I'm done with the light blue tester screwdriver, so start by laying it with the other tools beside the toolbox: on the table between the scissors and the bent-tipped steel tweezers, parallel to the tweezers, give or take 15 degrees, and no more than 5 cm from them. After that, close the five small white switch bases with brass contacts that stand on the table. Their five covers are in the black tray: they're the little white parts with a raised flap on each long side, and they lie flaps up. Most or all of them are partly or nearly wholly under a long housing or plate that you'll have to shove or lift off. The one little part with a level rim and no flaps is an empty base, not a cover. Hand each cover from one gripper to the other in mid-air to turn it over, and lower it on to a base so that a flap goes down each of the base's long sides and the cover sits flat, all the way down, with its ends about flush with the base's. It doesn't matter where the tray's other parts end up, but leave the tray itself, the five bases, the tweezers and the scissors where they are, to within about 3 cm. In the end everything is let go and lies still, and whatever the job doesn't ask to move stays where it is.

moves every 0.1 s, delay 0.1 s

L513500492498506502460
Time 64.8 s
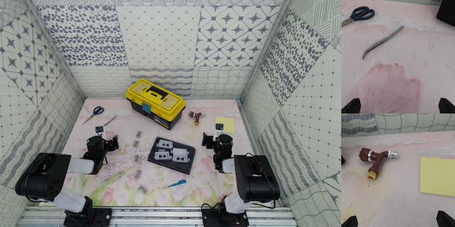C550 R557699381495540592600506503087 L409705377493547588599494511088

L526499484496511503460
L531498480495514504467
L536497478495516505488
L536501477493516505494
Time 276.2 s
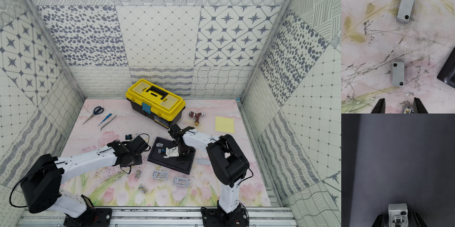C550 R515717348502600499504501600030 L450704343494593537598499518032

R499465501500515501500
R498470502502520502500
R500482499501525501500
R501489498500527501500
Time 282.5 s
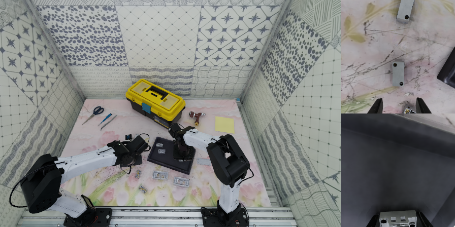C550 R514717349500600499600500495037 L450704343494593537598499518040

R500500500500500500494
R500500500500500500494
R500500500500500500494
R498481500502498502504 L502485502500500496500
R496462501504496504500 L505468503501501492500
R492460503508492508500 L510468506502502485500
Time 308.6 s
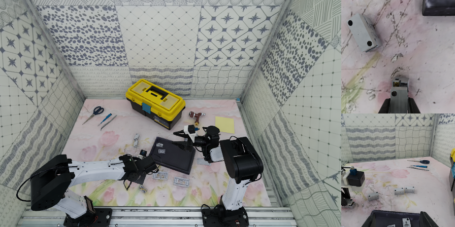C550 R501680362401501515515501599048 L455713327488594532594521473019

hold
hold
hold
L501502500
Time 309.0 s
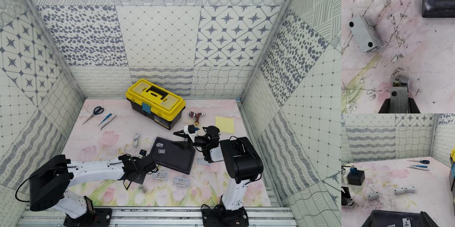C550 R501680362401501515515501599048 L455713327489594532594520473019

L502503501
L502503501
L501504500
L500505500
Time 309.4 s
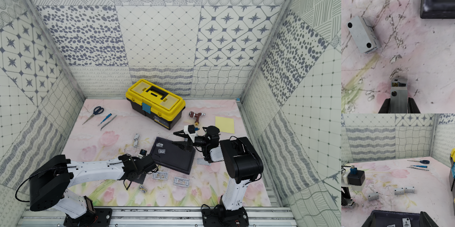C550 R501680362401501515515501599048 L455713327490594532594519473019

L499506500
L499506501
L498506502
L498507501
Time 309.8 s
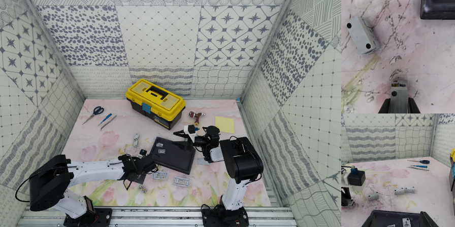C550 R501680362401501515515501599048 L455713328491594533595519474019

L498507500
L501507500500501497490
L504507502501501493490
L504506501502501489490
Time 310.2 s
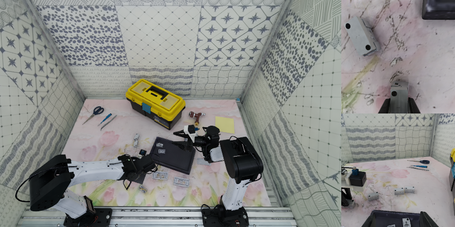C550 R501680362401501515515501599048 L455714328493594533595517473019

L504506501502501487490
L504507500503501486490
L503507500503501486490
L501508499501501490490
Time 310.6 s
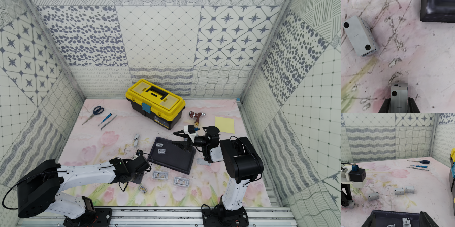C550 R501680362401501515515501599048 L454715328506593536596504474019

L500509499500501494490
L500508499
L500508499
L500508499
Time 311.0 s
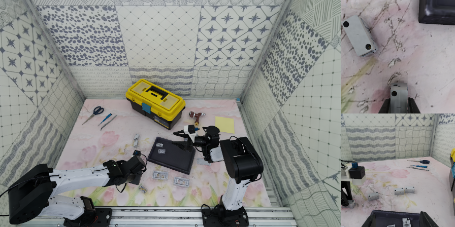C550 R501680362401501515515501599048 L454715328512592537596499473019

L500508499
L500508499
L500508499
L500508499
L500508499
L500508499
L500508499
L500508499
L500508499
L500508499
L500508499498500501514
L500508499498500501514
L500508499499500501511
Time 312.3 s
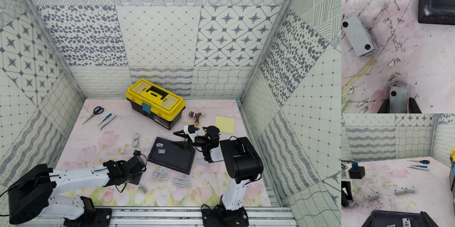C550 R501680362401501515515501599048 L454716328511592536596499473032

L501505499
L502500501
L503498501
L502485499
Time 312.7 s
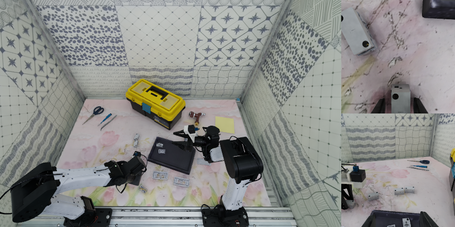C550 R501680362401501515515501599048 L454717327511593536596499473032

L501471498
L499460491
L497455483
L494470483
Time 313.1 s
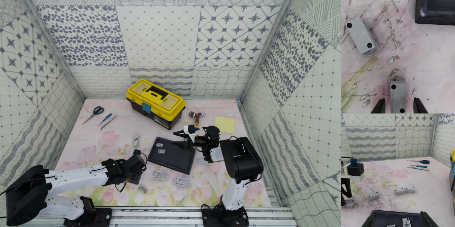C550 R501680362401501515515501599048 L455708326514592537596497471032

L490486488499498503500
L490495495499497504500
L494495499500498502500
L496494501
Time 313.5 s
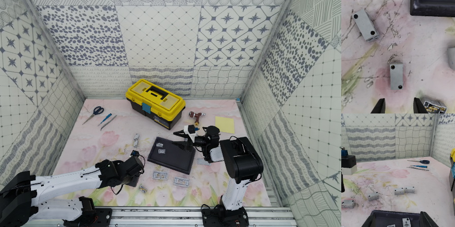C550 R501680362401501515515501599048 L453706323512593535596498471032

L498493502
L499493502
L500494503
L500496502
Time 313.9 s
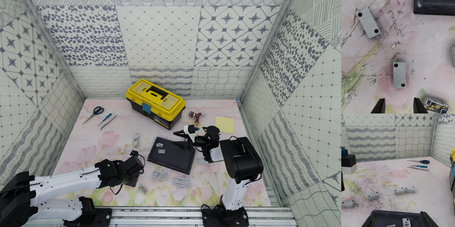C550 R501680362401501515515501599048 L453705323511593535596499472032

L501498501
hold
hold
hold
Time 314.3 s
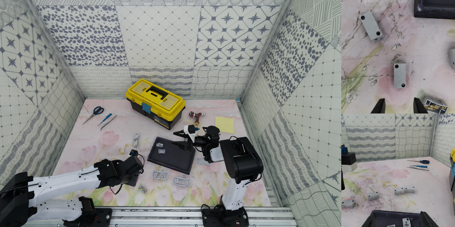C550 R501680362401501515515501599048 L453705323511593536596499473032

hold
R496505502499500492500
R492510503498500484500
R489513505497500477500
R487519505496500473500
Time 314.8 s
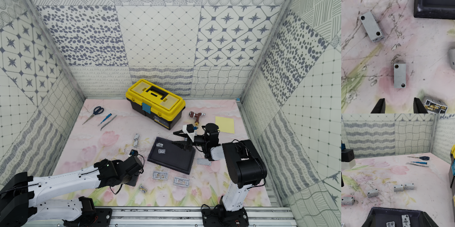C550 R500679364402510516516498599048 L453705323511593536596499473032

R488532501492500470500
R490539497490500468500
R492537496491500468500
R493534496492500468500
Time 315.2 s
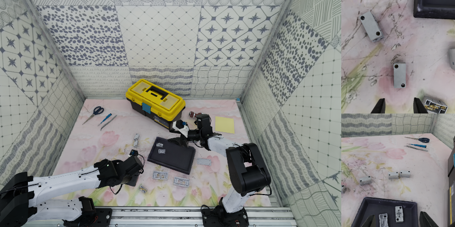C550 R496682366407533516516497599048 L453705323511593536596499473032

R494533498492500468500
R494535498491501468500
R495535499491501468500
R496533498492501468500
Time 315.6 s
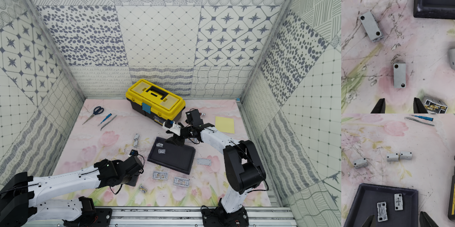C550 R491688367420558514515498599048 L453705323511593536596499473032

R497531499492500468500
R497529499493500468500
R498528499493501468500
R499528498493501468500
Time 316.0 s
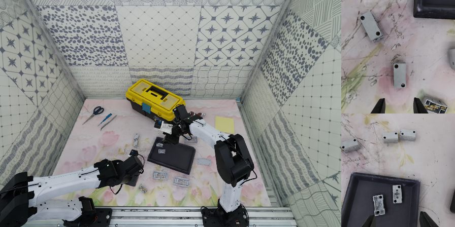C550 R487693369440579511515498599048 L453705323511593536596499473032

R500528497493501468500
R501527497492502468500
R502526496492502469500
R504524495492502472500
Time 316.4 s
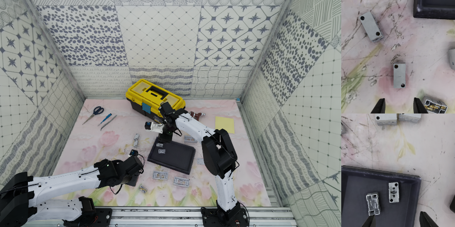C550 R484698371464593508514497599048 L453705323511593536596499473032

R507521493493502475500
R510517491493502482500
R509515491494502483500
R506514492494501484500
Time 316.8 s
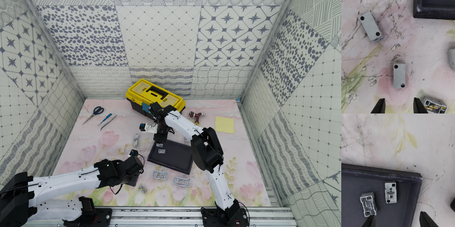C550 R483702372482598505514497599048 L453705323511593536596499473032

R500515494494501483500
R500517493494501482500
R504516490494501485500
R509513488494501489500
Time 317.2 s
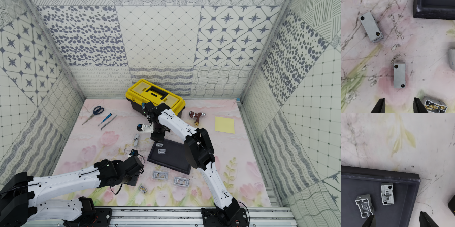C550 R480703374493600504514497599048 L453705323511593536596499473032

R510510488494501492500
R507509491495500494500
R505508493496500496500
R503508494496500496500
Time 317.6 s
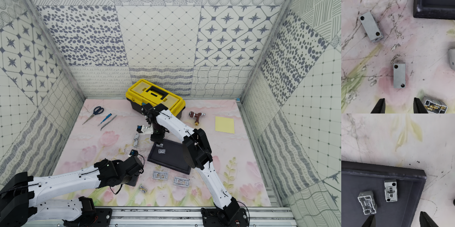C550 R482704372499600502515498599048 L453705323511593536596499473032

R502508495497500497500
R501507496497500498500
R501504496
R500501497
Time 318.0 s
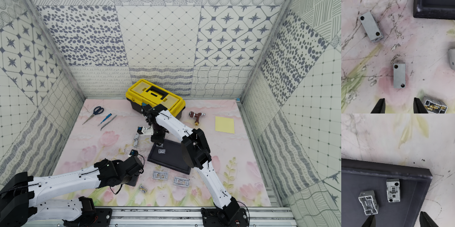C550 R483706372501600499515501599048 L453705323511593536596499473032

hold
hold
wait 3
R498509500500500500481
R497516500500501500481
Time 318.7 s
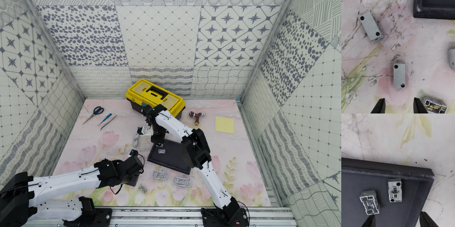C550 R483706371501600499515501599039 L453705323511593536596499473032

R496521501500501500490
R495521502
R495519503
R496514503
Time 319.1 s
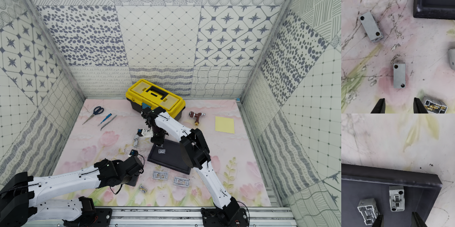C550 R482711371502600498515502599030 L453705323511593536596499473032

R498512502
R498512501
R499511500
R499510500
